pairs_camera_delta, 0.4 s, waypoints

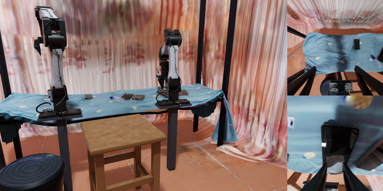R 157 -59 1505, 0 98 20, 93 -8 37, 38. L -562 -254 1207, -18 74 65, 94 -6 32, 95. Camera 367, 0 -97 -25

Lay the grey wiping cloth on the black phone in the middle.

R: position x=+3 y=+15 z=+7 rotation rx=+0.9 ry=-1.7 rz=-0.9 grip=-5 | L: position x=+0 y=+0 z=+0
